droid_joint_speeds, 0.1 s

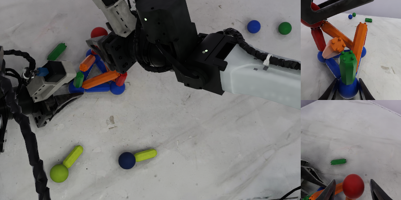R joints 46 110 75 -4 2 1, 371 76 109, 55 53 -65, 70 -71 0, 55. L joints -6 115 22 66 60 24, 298 124 25, 34 -91 -24, -94 -35 1, 33. Camera 3 201 728, 34 -30 -89, -11 -95 27

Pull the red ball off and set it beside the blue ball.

[0.00, 0.01, 0.01, -0.01, 0.00, 0.00, 0.43, 0.00, 0.00, 0.00, 0.00, 0.00, 0.00, 1.00]
